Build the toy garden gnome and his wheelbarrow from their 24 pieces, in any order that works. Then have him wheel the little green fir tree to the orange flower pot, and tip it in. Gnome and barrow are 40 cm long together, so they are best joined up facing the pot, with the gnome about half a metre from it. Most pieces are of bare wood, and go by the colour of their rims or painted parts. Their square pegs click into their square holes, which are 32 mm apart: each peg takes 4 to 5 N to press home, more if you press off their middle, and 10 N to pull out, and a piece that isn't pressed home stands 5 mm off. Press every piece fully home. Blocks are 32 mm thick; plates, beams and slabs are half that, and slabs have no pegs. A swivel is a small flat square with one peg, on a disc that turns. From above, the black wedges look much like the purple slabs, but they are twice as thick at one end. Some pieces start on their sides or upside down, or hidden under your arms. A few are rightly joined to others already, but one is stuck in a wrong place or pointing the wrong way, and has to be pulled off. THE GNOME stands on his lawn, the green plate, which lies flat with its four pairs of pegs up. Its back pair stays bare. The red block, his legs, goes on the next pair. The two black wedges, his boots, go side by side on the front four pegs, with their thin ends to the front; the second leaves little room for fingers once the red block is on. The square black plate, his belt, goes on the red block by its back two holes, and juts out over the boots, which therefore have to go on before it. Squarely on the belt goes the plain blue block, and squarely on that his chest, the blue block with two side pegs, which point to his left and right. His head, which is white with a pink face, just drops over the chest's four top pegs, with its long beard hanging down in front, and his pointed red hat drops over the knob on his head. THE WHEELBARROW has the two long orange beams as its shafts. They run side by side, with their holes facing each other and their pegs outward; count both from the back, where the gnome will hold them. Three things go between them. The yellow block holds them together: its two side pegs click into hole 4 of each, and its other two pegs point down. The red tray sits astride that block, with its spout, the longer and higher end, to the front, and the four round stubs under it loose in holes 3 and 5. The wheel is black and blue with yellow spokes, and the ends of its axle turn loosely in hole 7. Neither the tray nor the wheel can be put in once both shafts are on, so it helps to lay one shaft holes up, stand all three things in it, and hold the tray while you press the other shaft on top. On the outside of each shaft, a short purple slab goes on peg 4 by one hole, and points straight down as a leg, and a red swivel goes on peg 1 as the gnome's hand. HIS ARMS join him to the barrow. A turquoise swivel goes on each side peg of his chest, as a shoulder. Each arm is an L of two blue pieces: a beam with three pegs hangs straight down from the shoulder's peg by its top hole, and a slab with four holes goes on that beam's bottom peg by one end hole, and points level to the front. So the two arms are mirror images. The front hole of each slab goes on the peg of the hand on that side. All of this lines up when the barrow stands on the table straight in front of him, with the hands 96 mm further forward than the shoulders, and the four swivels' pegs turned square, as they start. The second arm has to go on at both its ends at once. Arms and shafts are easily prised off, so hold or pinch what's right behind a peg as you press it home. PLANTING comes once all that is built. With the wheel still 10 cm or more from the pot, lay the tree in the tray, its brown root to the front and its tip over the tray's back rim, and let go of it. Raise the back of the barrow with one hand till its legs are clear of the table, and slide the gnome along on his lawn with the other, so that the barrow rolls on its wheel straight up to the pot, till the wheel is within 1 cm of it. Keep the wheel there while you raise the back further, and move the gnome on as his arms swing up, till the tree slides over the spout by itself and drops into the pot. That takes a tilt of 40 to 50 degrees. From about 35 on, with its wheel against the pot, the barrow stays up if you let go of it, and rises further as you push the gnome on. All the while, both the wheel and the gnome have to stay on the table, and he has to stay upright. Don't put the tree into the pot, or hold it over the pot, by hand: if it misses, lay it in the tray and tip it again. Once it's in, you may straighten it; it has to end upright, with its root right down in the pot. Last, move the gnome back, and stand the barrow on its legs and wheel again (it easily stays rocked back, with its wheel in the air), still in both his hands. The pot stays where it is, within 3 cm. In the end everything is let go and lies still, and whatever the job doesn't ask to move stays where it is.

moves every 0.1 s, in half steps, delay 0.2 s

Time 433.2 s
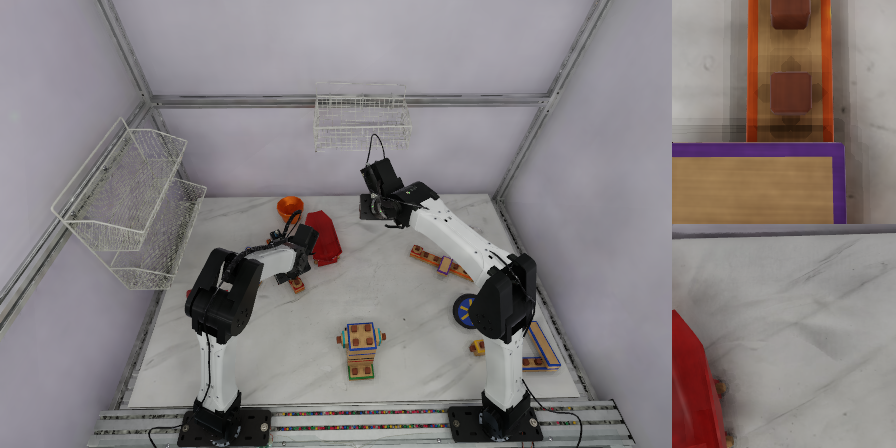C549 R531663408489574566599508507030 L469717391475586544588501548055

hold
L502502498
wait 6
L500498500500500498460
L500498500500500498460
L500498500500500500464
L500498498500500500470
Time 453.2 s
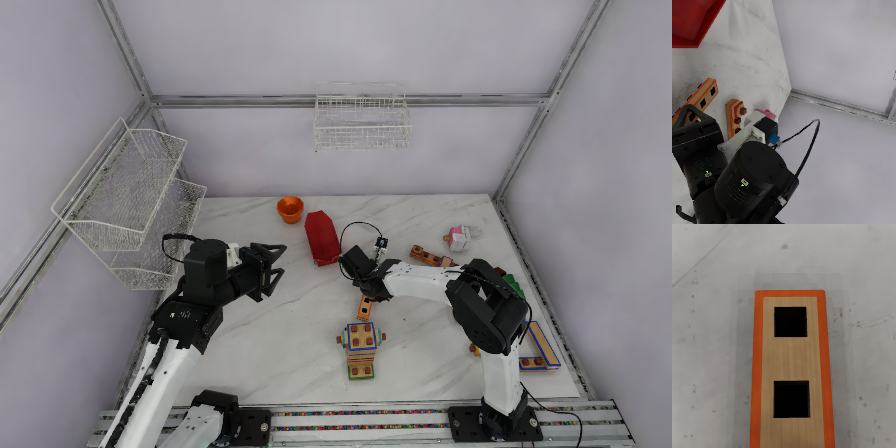C549 R536710384516576563596503472031 L478647355557539572516408537055

R527518490495500491490
R523516491495500491490
R517512492497500492490
R513510494497500494490
R513510492497500494490
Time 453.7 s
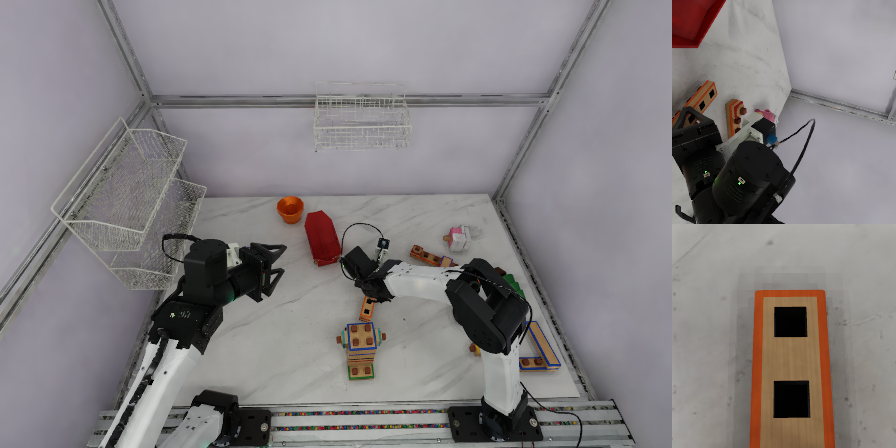C549 R537711383517576563596501472031 L478647355557539572516408537055

R513510492497500494490
R513510492497500494490
R511508495497500494490
R511508495497500494490
R509508495
R509508495
R506504497500500498490
R500500498500500500490
R500500498500500500526
R500500500500500500526
R500500500500500500522
hold
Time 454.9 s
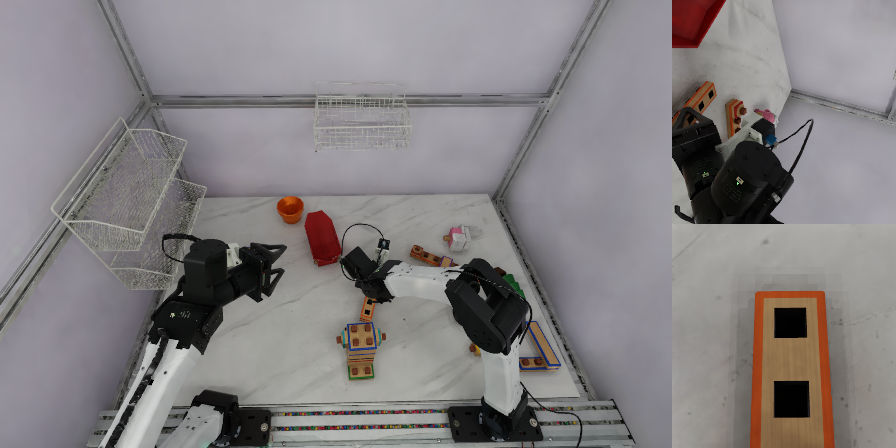C549 R538712383518576562596501472044 L478647355557539572516408537055

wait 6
R495486493
R492474485
R499444474
R502412466498502502500
R529392476495510507500
